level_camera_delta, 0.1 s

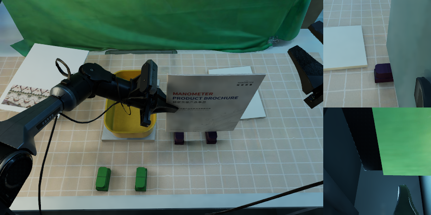R 219 258 269, -52 -12 84, -11 99 7, 45. L 25 535 325, 88 47 -4, -5 0 -100, 5. Camera 732, 0 86 52, 100 1 0

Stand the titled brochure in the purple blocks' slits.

R500500500500500500501 L499502501502499500495
